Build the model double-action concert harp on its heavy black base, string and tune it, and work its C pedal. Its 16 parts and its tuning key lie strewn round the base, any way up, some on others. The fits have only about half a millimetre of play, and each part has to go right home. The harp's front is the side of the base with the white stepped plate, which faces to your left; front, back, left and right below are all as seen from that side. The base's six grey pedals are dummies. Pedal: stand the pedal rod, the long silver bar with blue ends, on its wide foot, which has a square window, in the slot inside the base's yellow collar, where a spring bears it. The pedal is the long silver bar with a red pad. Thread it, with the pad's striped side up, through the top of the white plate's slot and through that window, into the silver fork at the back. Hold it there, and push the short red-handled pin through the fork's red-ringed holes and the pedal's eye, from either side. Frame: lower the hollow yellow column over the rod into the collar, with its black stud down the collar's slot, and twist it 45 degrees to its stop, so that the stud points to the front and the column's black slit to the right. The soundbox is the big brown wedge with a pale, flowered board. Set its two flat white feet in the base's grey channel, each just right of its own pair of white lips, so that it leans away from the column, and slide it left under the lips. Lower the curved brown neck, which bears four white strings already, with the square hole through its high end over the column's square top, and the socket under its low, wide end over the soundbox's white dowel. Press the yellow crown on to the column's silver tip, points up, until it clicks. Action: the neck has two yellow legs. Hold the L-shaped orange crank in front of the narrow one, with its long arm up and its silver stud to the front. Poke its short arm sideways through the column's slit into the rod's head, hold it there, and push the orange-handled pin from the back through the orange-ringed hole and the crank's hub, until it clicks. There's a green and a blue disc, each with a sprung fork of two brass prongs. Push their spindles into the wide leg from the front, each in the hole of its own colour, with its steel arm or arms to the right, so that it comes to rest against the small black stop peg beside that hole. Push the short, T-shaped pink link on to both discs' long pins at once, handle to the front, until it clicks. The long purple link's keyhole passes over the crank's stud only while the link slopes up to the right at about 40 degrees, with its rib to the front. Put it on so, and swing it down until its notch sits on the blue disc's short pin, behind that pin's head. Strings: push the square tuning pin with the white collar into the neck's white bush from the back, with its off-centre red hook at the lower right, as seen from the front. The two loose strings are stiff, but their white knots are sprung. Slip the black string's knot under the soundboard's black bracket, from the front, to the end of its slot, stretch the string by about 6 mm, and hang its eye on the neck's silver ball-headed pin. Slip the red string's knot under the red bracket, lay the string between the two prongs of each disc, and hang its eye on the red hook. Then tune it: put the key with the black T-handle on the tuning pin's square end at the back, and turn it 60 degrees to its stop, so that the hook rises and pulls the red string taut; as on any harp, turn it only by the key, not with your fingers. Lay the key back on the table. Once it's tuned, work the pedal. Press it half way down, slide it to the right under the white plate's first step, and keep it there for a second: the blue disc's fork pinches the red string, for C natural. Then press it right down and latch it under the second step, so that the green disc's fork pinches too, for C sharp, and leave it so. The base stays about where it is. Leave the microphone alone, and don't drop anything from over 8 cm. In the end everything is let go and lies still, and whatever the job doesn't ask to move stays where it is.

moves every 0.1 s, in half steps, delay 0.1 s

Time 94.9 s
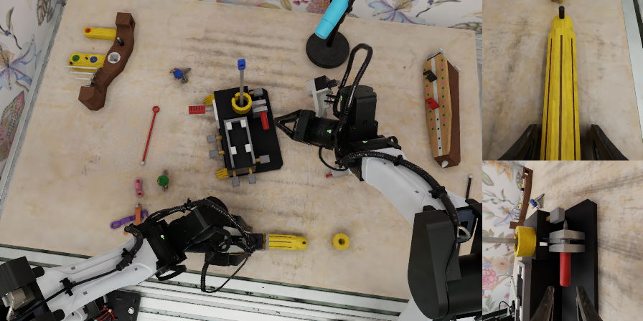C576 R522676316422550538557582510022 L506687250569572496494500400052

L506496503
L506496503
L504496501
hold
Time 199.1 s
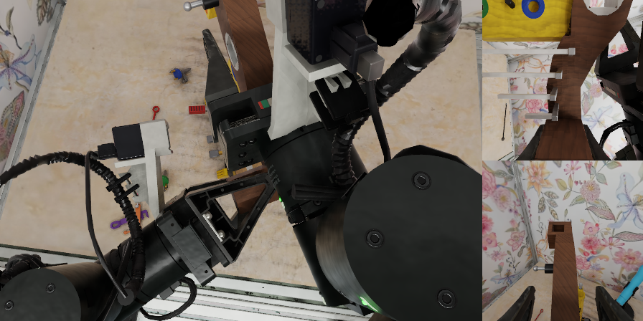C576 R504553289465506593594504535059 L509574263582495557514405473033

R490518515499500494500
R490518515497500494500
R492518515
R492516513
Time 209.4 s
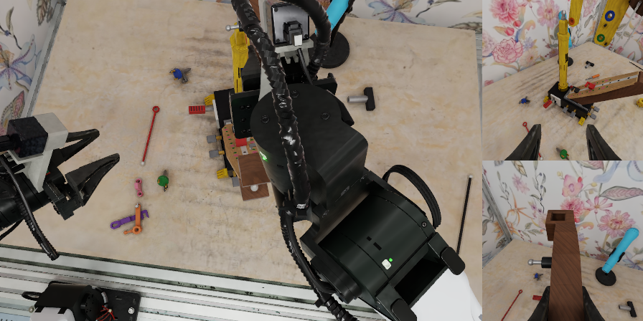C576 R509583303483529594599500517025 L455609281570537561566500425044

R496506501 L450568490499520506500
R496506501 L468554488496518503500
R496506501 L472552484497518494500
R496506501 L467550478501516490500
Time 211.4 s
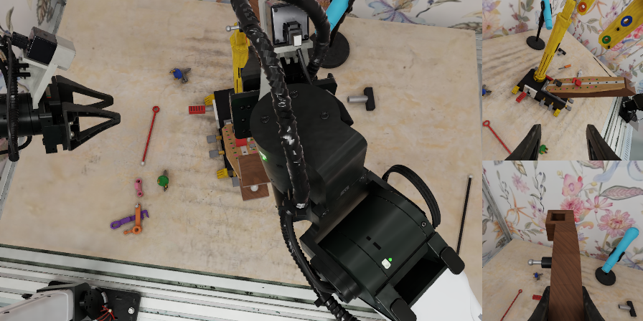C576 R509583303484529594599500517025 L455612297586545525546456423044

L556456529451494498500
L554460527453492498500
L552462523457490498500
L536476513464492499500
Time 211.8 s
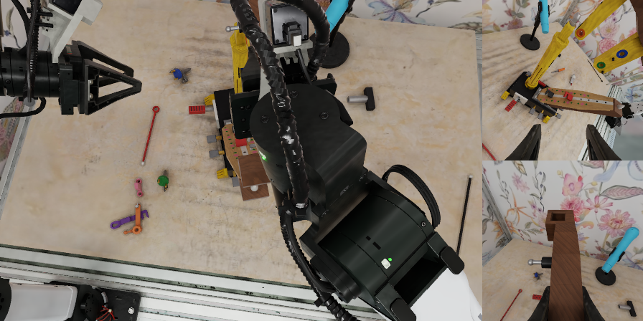C576 R509583303483529594598500517025 L465603305585549519546447429044

L532482510465490497500
L530486510467488496500
L532482512471490496500
L528484512473490497500
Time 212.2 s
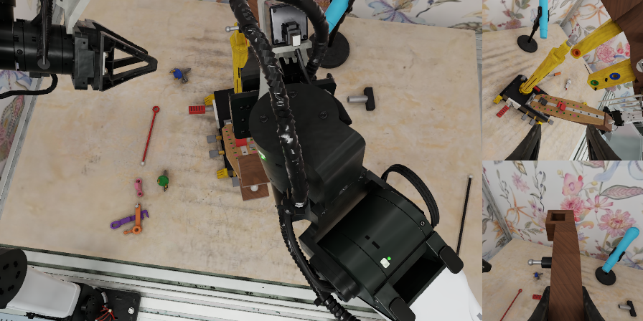C576 R509583304483529594598500517025 L471598309585550518548442434044

L519492508475492497500
L513498504477492497500
L512502500477494497500
L512500502482494498500
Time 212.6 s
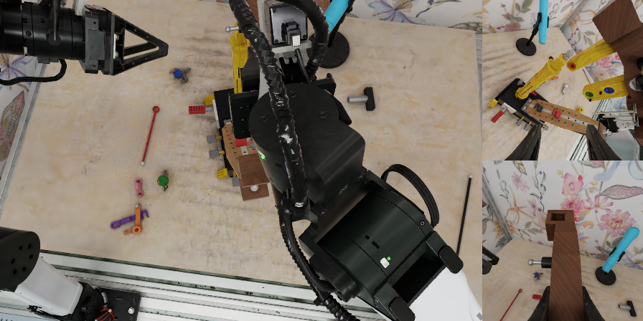C576 R509583304483529594598500517025 L475594312585549518549439438044

L512500502484496498500
L512502502484496498500
L512502502484496498500
L510504501484496498500
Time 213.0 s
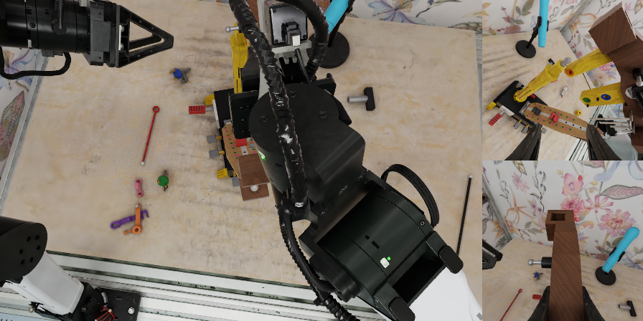C576 R509583304483529594598500517025 L477593313585549520550438439044

L506508497484496498500
L501510496484498498500
L499510496484498498500
L499510494486498498500
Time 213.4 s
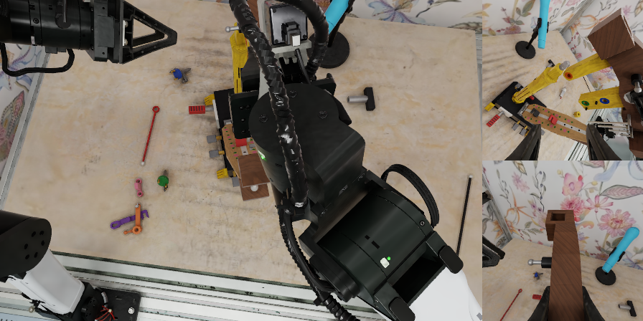C576 R509583304483529594598500517025 L478592314585549520550438440044

L499512494486498498500
L499512494488500500500
L499504494492500499500
L499498496
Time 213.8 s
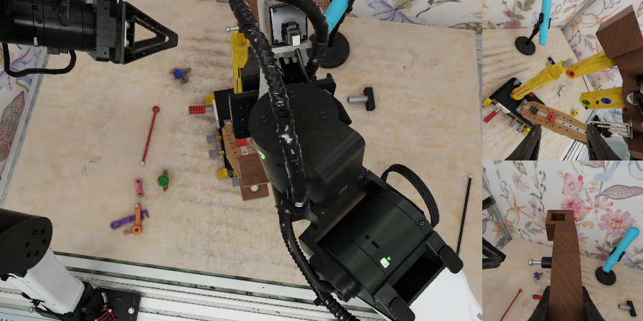C576 R509583304483529594598500517025 L478593313585550518551435444044

hold
hold
hold
hold
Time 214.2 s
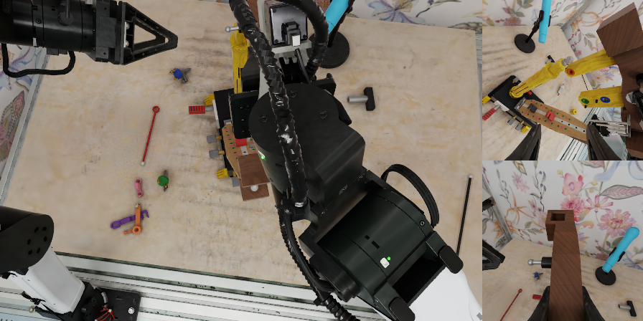C576 R509583304483529594598500517025 L478594313585551517551434445044

hold
hold
hold
hold
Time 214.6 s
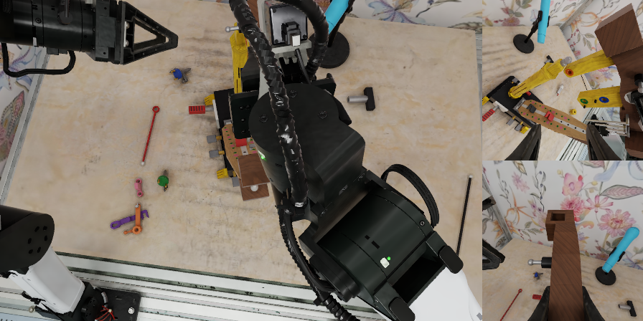C576 R509583304483529594598500517025 L478593313585550517550434445044

hold
R500510502496500499490
R500520502494500499490
R500528502492500499490
R500532500492500499490
R502524500492500501490
R502520500494502501490
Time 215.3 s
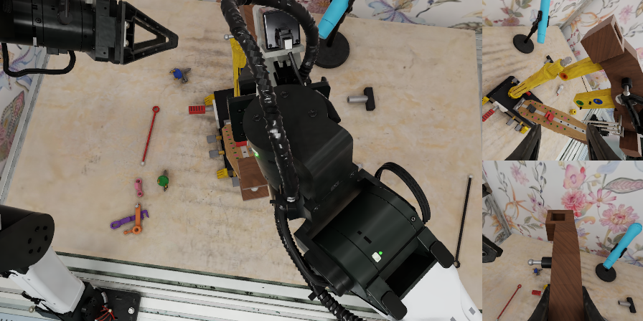C576 R509587304483533593598498518025 L478593313585550517550433445044

R502514500494502503490
R502518502
R502520502494502501490
R502522502494502501490
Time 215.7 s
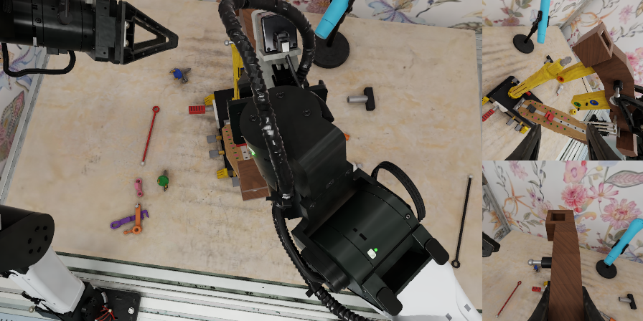C576 R509590304484535592598499518025 L478593313585550517550433445044

R504516501494502503490
R504514501
R504510499
R504504499
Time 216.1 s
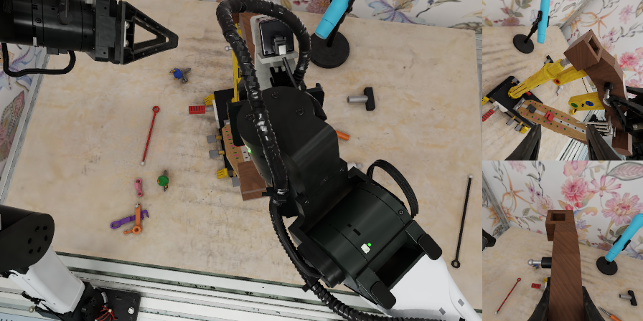C576 R509593304484538591598499518025 L478593313585550517550433445044

hold
R504498499
R504498499
R504498499
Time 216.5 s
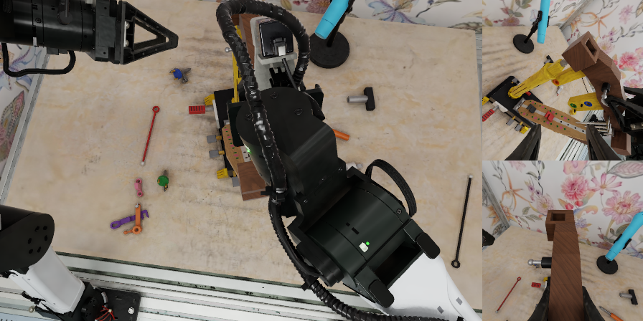C576 R508594304484538591598499518025 L478593313585550517550433445044

R504498499
hold
hold
hold
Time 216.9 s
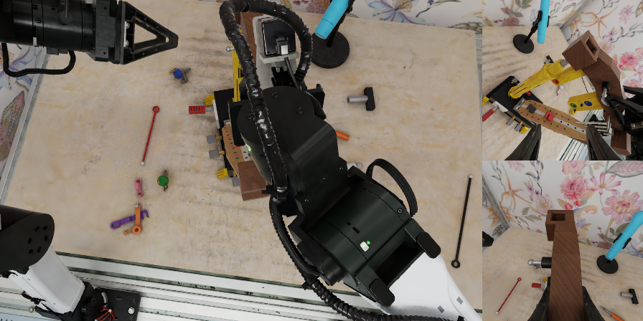C576 R509594304484538591599500517025 L478593313585550517550433445044

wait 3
R502504498
R500510500
R500512500
R502500500
R502488500507498505490
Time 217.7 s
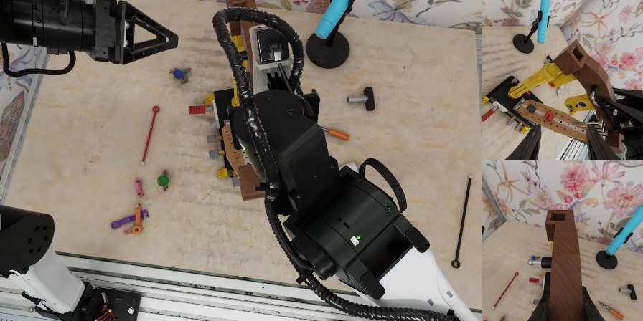C576 R509599304485542590598497517025 L478593313585550517550433445044

R502482500509500507490
R502476498509500507490
R502474498511500507490
R502474498509500507490
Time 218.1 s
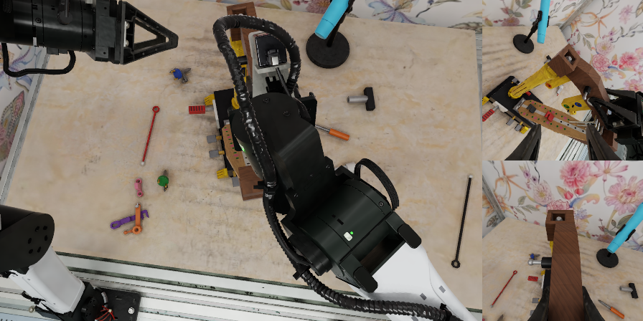C576 R509602304485543589598497517025 L478593313585550517550433445044

R501476496509500507490
R501474496509500507490
R501472496509500507490
R502470498509500507490
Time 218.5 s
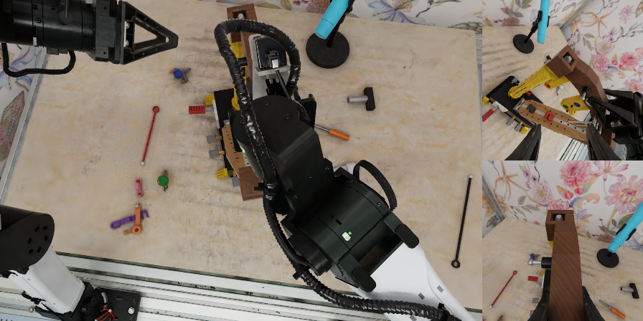C576 R509603304485542589598497517025 L478593313585550517550433445044

R502470498509500507490
R502470498509500507490
R501470496509500505490
R501472496507500505490
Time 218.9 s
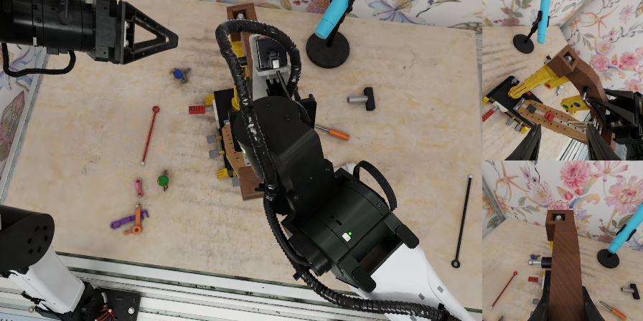C576 R509602304485541590598498517025 L478593313585550517550433445044

R502480498506500503490
R502488500
R500496502
hold
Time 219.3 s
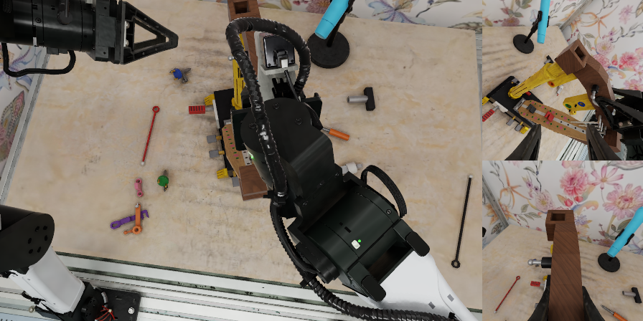C576 R509598304484538591599501517025 L478593313585550517550434445044

R500506502
R500506500
R500506502
R502504502
R500504502
R500504500
R500504500
R500504502
R496504499
R493502495498498500490
R494502497
R496502497
R500504498
R502506500
R498510498
R493512495
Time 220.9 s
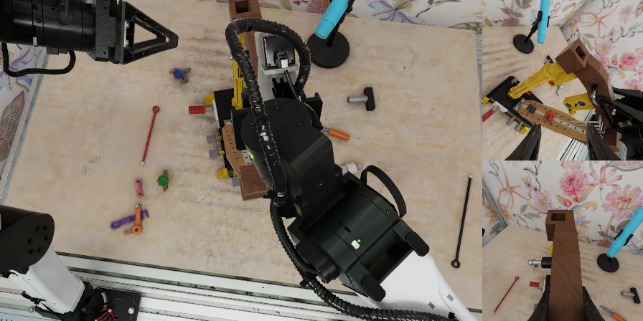C576 R509599304485538591599500517025 L478593313585550517550434445044

R491508495
R494506499
R496502501
R500504502
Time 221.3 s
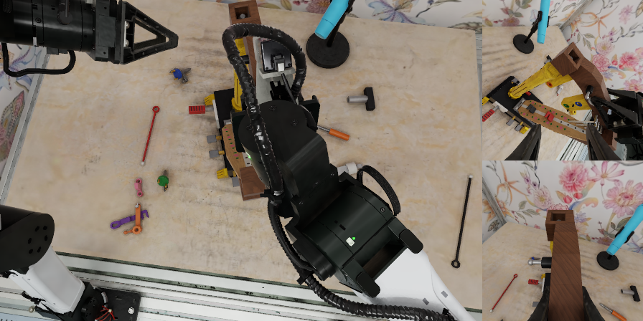C576 R509601304485539591599499517025 L478593313585550517550434445044

R502504500
R502502498
R497498494
R493494491504496503490
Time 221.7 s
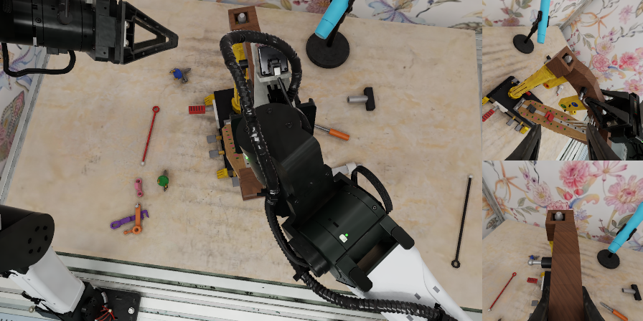C576 R509605304485540590599498517025 L478593313585550517550434445044

R493488493505498505490
R497486494505498505490
R497484494503498506490
R497484494
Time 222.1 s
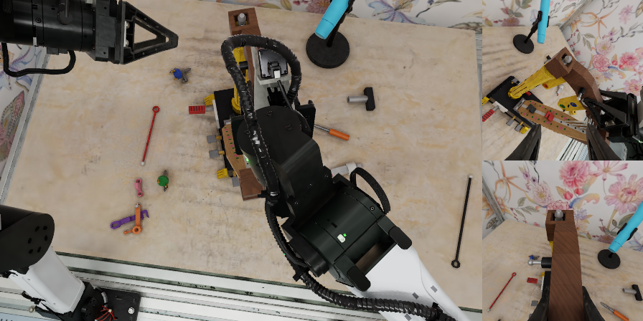C576 R509605304485539591599498517025 L478593313585550517550434445044

R497486494
R497486494
R497486494
R497488494
R497490496
